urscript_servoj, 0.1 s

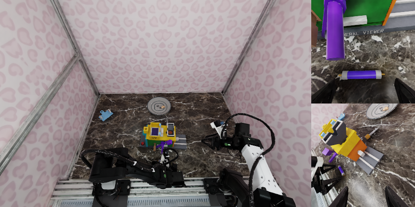R joints -18 51 36 -53 -55 -31, 205 -224 162, 43 72 -55, 56 -69 -46, 53. L joints -89 98 47 -27 -42 -75, 116 9 33, 66 -13 -74, -16 -99 3, 94. Camera -140 64 874, 66 -1 -75, -2 -100 0
servoj([-0.3061, 0.8880, 0.6306, -0.9301, -0.9581, -0.5472]) # right
rq_move(114) # right
servoj([-1.5602, 1.7068, 0.8128, -0.4651, -0.7275, -1.3163]) # left
rq_move(4) # left

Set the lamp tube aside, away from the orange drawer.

rq_move(112) # right
servoj([-1.5398, 1.7341, 0.7945, -0.4001, -0.7281, -1.2705]) # left
rq_move(0) # left
